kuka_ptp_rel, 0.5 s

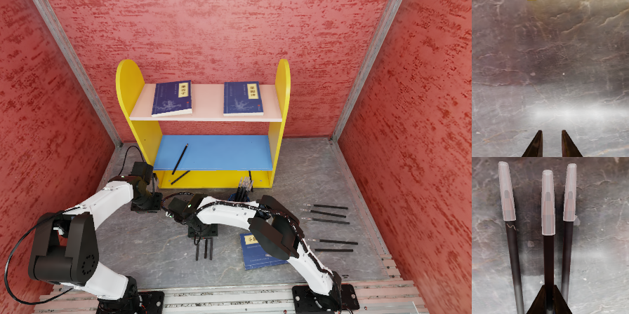R joints 64 129 102 -60 8 63, 219 80 32, 14 -3 -99, 1 -100 3, 7. L joints -5 89 56 -44 -1 -4, 310 283 75, 23 0 -97, -1 -100 0, 18. Camera -125 -22 855, 66 -2 -75, -3 -100 0

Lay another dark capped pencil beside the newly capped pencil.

R: PTP_REL {A1 0.12, A2 0.17, A3 0.22, A4 -0.07, A5 0.41, A6 0.07}
R: GRIP(0.0)
L: GRIP(19.3)
